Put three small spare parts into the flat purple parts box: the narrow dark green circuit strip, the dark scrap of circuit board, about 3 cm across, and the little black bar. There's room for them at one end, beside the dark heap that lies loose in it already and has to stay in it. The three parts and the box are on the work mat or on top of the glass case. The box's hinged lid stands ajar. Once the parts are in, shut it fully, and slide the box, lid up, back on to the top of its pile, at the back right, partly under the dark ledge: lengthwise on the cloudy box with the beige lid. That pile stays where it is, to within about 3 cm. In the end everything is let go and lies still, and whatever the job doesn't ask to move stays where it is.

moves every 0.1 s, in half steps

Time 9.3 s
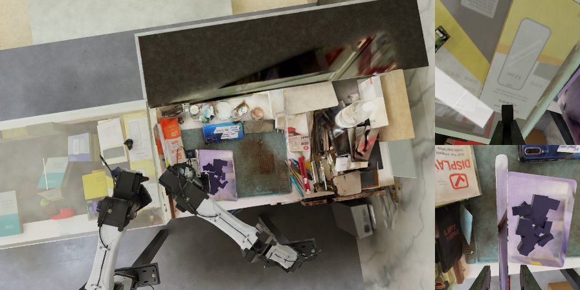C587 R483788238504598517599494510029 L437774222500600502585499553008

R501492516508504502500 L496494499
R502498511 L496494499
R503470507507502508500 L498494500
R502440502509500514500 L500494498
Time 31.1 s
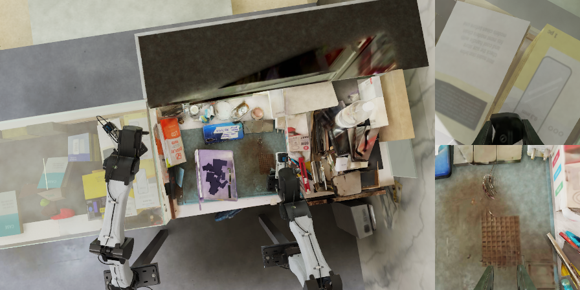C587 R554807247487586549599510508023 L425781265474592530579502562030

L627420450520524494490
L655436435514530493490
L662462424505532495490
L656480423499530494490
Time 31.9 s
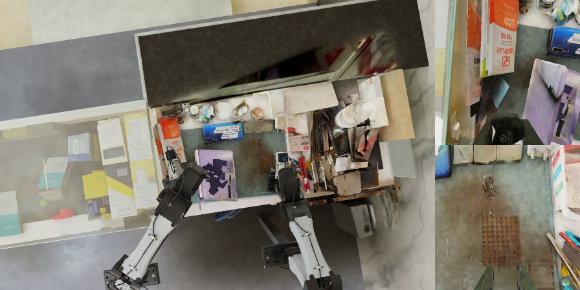C587 R554807247487586549599510508023 L472776240489594533596502528030

L650484422500530490490
L652502429500532490490
L639556436491532496490
L627594442485534501490
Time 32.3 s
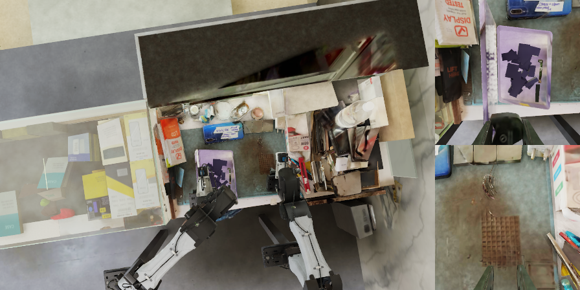C587 R554807247487586549599510508023 L491776229497595531599500511030

L603628457487528501490
L582650460487526505490
L553654471490518506490
L537648481492510507490
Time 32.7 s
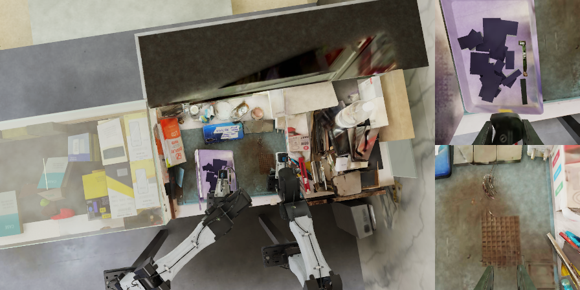C587 R554807247487586549599510508023 L505798224501596527600499499030

L523616487495506505490
L521592490
L520566492
L520554492
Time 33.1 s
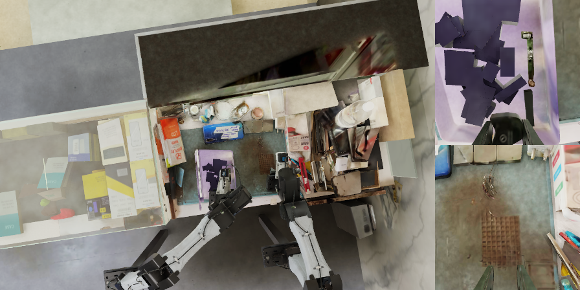C587 R554807247487586549599510508023 L506813224500597524600501498030

L518538492
L517528489
L517520489
L516516491
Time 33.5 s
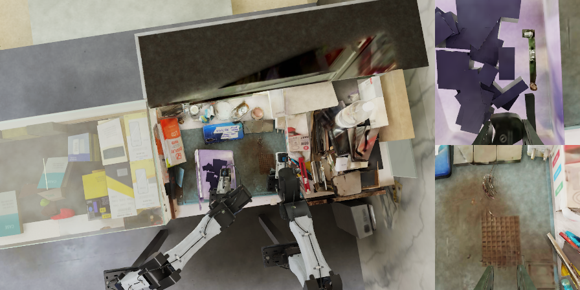C587 R554807247487586549599510508023 L506816224500597524600501498030

L516516491
L517516489
L514514491
L508508493
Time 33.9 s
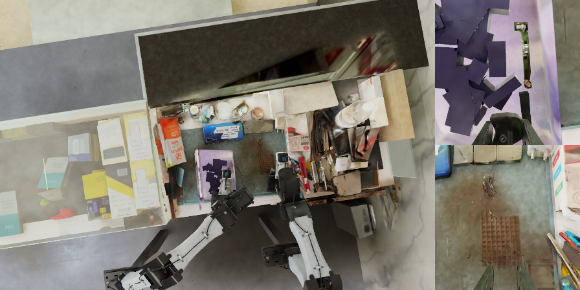C587 R554807247487586549599510508023 L508818223500597524600501496030

L502504500
hold
hold
hold
L500500502502500500514
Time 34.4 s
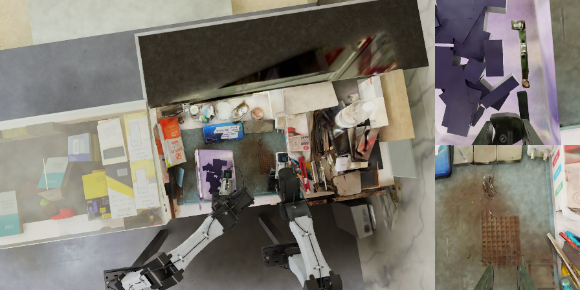C587 R554807247487586549599510508023 L508818223500597524600501496030

L500500502502500500509
L498500502502500500507
hold
hold
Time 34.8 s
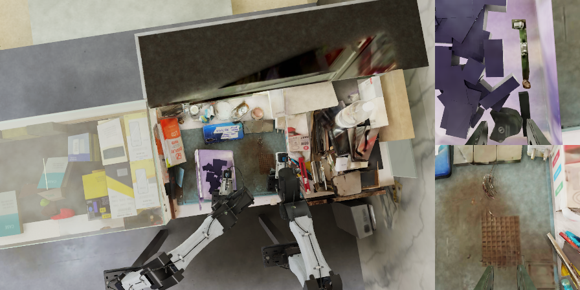C587 R554807247487586549599510508023 L508819223500597524600501496039

L500496502
L500496502
L500496502
L500494500
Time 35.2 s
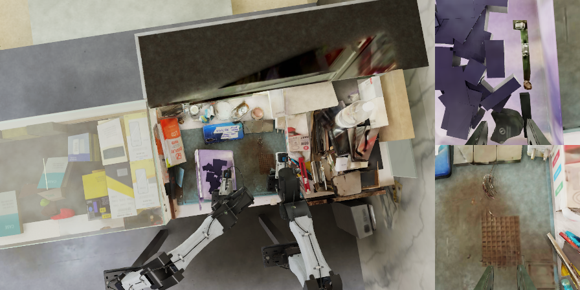C587 R554807247487586549599510508023 L508819223500597525600501496039

L500468500
L498440498
L494390499
L500342508506500491500
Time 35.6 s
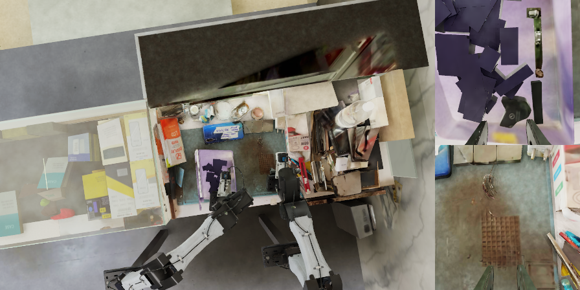C587 R554807247487586549599510508023 L505814220494598520600507495039

L495310515513498478500
L485298521519494467500
R471500494 L457306521521492458500
R441500489 L431322524521488449500
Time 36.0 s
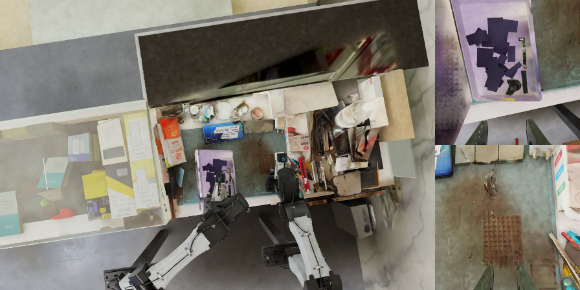C587 R552807246487586549599510509023 L501787222506595529600494498039

R400502480 L396360516517488450494
R378502478500504500500 L378394506512490455494
R371510482500508500500 L365430498506496460491
R371512493502512500500 L364446495506498462494
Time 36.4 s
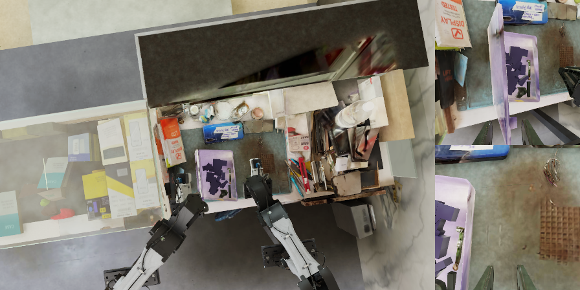C587 R530809240484587546598510516023 L479772226523589540596472506029

R401518503504516501495 L365452491508502465491
R428522509506518501495 L369452490510504463493
R468512516506516499500 L373452491512506462491
R486502515506512499500 L377450490512508462494
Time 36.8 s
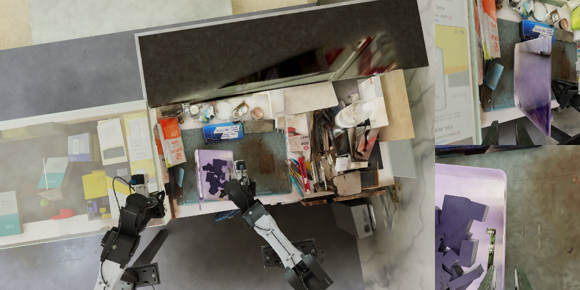C587 R519813239485587546599510513019 L452767227533582546590457512017

R494492517506510499500 L381450491515510460491
R492492517506506499500 L384448489517512461494
R491494514504504499500 L386450486517514461494
R491494514 L390446487521514460500
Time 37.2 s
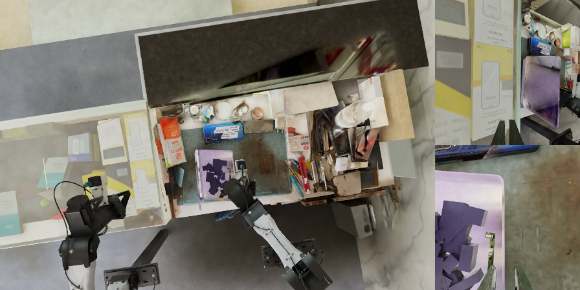C587 R519813240486587548599510510019 L426764226543575550580443517005

R494496511 L413442498524516464494
R497498505 L431438508527516469500
L469444510525516479500
L494450509523514487500
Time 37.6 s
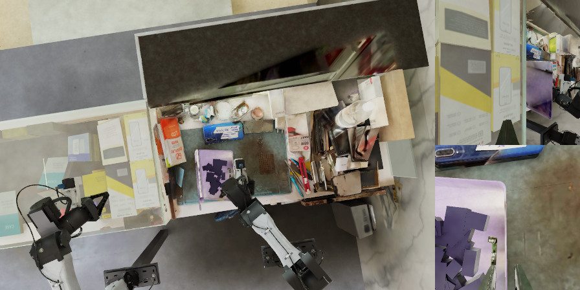C587 R519812241487586549599509510019 L414761226552567553573433513000

L509456506519512490500
L507462504514508491500
L505468505512504492500
L503470505510502492500
